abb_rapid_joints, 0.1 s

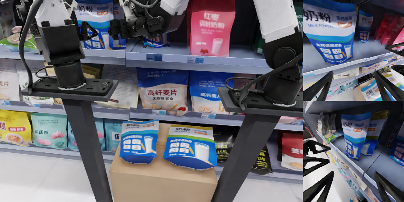R joints 58 123 57 51 12 5, 321 200 141, 67 70 -25, 71 -70 -4, 92. L joints 45 93 20 35 63 26, 305 341 128, 88 -38 -28, -35 -92 16, 92. Camera -362 3 282, 83 9 -56, 12 -99 1
T_ROB_R: MoveAbsJ [57.9,122.8,57.2,50.6,11.9,5.3], vmax, fine, tool0;
T_ROB_R: g_MoveTo 91.8;
T_ROB_L: MoveAbsJ [44.8,92.9,19.5,34.6,63.4,26.3], vmax, fine, tool0;
T_ROB_L: g_MoveTo 91.8;

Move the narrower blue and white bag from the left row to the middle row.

T_ROB_R: MoveAbsJ [62.3,131.3,74.4,42.2,17.9,7.5], vmax, fine, tool0;
T_ROB_L: MoveAbsJ [54.3,100.3,35.1,10.0,73.9,49.7], vmax, fine, tool0;
